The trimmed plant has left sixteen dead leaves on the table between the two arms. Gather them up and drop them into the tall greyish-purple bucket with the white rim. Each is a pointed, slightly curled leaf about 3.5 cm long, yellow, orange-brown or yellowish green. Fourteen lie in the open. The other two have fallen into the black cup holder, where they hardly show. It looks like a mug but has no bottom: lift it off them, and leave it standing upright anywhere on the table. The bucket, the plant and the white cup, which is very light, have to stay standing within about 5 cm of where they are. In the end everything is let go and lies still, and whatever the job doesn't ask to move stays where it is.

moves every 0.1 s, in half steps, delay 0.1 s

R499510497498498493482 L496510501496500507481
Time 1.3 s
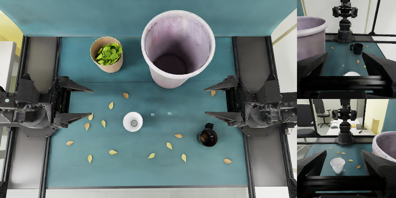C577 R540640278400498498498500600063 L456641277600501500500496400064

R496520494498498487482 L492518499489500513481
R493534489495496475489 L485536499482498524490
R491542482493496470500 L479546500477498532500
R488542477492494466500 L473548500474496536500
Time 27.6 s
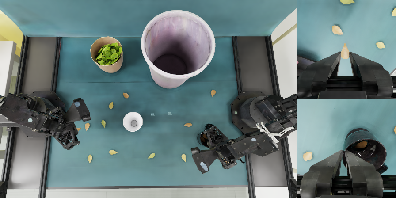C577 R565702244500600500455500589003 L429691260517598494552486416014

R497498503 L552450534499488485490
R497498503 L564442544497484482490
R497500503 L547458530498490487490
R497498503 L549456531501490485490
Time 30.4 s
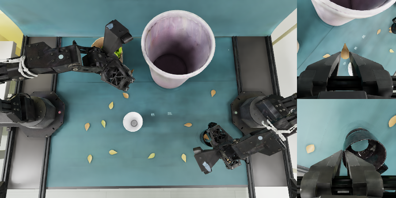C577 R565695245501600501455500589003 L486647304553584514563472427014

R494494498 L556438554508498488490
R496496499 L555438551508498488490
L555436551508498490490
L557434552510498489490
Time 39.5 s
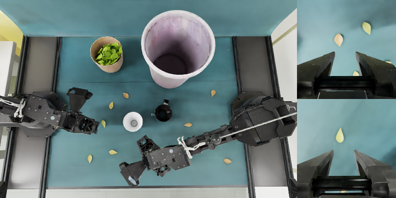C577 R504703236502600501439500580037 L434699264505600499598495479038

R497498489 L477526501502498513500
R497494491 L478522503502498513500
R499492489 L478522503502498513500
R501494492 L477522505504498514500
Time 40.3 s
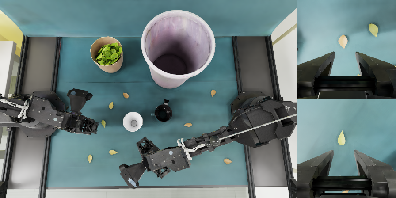C577 R503703235501600500439500579037 L432702264500600500598500480038

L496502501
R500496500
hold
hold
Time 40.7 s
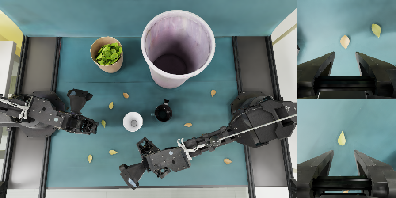C577 R503703235501600500439500579037 L431702264499600500598501480038

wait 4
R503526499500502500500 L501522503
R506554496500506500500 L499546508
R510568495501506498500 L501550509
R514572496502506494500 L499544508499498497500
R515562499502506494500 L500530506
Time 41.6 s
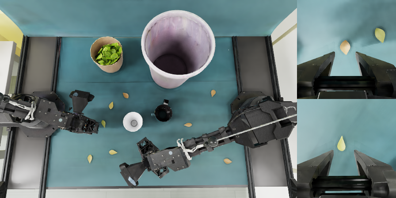C577 R502709234498600499442500582037 L431709265499600500598501480038

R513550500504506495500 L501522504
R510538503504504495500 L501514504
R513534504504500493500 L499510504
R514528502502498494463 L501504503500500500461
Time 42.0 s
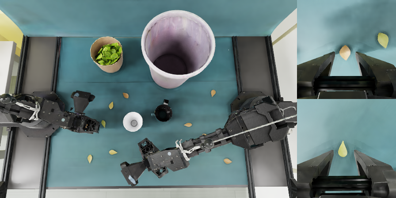C577 R503712234498600499445500583037 L431712265500600500598500481038

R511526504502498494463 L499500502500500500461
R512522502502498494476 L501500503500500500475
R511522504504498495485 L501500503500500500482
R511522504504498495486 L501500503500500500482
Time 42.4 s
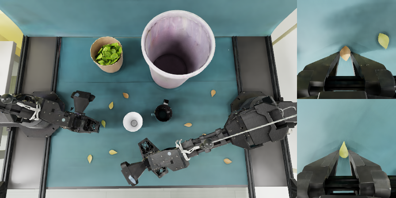C577 R503713234498600499445500583015 L431713265500600500598500481018

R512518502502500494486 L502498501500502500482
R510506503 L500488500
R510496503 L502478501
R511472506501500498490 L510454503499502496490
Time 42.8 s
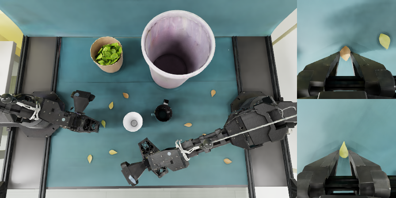C577 R503713234499600499445500583014 L430712265499600500598501480018

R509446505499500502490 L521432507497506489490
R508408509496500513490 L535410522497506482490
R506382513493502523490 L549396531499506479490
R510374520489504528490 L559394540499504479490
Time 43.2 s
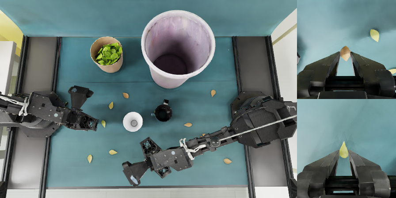C577 R505702235495600498445499583014 L434699268506600499597494476018

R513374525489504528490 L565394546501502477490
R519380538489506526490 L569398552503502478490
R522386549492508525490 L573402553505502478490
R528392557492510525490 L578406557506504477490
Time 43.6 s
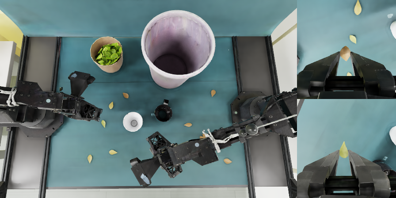C577 R509682239479598492447496585014 L444683277516599500595484474018

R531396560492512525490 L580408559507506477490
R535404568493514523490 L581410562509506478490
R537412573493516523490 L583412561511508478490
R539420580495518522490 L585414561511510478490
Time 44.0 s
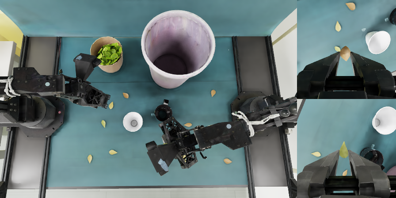C577 R515665249465593490454493588014 L457669287527596504592475469018

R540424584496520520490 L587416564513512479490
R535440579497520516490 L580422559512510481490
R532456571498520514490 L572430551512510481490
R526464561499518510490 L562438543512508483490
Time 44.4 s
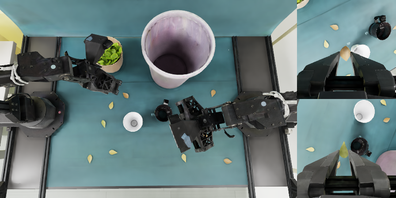C577 R522653262454588492465490593014 L469658297536593508587470460018

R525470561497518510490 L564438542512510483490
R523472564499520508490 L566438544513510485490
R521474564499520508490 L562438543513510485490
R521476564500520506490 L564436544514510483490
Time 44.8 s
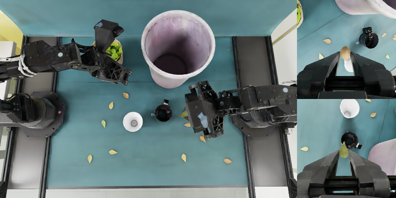C577 R527646272447585496475489596014 L479651304542590512582468453018

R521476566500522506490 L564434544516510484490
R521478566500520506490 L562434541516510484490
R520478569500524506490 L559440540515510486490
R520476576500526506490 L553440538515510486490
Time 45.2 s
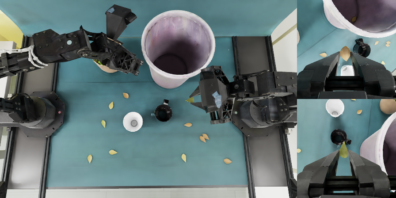C577 R532641282443582503487488598014 L489644311548587515577467445018

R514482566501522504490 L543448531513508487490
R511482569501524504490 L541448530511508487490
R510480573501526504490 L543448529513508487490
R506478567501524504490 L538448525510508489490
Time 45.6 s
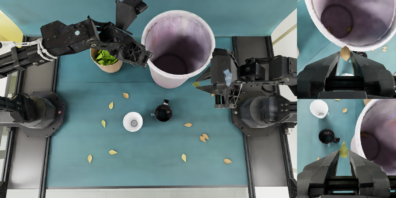C577 R535637292441580510500487599014 L495639316551584518573468440018

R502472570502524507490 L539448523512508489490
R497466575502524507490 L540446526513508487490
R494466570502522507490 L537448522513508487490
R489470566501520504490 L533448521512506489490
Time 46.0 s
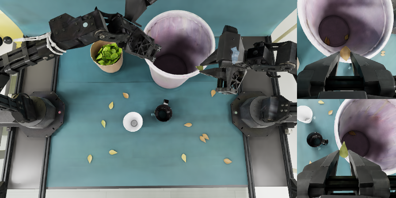C577 R537631305439577520516487598014 L502635320555581520569470434018

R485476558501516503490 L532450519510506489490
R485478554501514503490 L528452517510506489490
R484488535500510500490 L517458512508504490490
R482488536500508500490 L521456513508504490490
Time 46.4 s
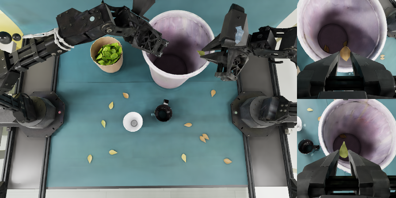C577 R536627312439575526523486596014 L507632323557580521566471431018

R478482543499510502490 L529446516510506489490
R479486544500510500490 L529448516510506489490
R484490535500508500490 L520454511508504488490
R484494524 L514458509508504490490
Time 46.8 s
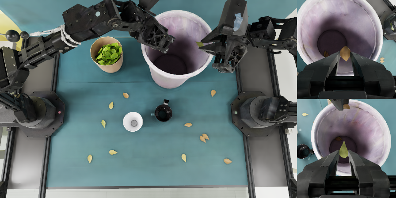C577 R535624317439574528528486595014 L511629325559578522563473428018

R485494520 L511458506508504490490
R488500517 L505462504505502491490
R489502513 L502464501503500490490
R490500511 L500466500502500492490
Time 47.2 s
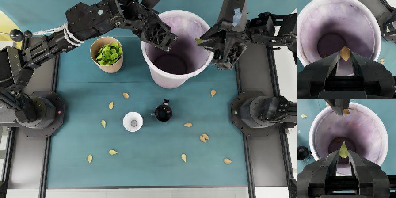C577 R534624318439574529528486595014 L513628326560577522562473426018

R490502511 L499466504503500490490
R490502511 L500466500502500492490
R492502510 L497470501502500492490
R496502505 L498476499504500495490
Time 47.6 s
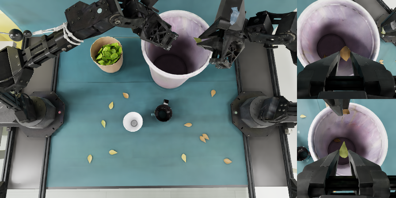C577 R533624319440575529529487595014 L513626326561576523562472426018

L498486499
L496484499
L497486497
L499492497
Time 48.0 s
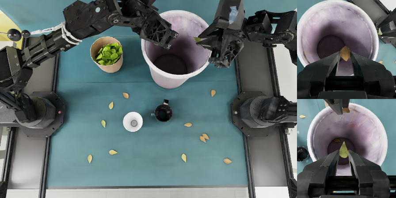C577 R533624320440575529529486595014 L513624326562575523561472426018

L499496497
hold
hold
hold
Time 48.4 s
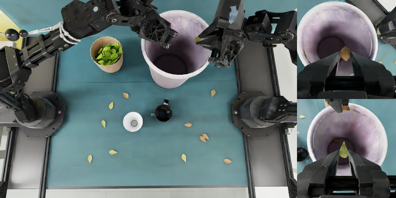C577 R533624320440575529529486595014 L513624326562575524561472426018

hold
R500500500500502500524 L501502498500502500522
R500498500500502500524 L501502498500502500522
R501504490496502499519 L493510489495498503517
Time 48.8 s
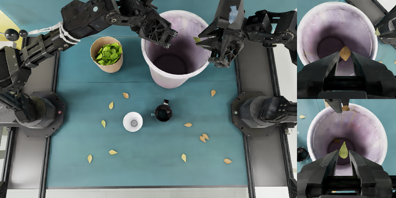C577 R533624320440575529529486595026 L513623326563574524561472426028

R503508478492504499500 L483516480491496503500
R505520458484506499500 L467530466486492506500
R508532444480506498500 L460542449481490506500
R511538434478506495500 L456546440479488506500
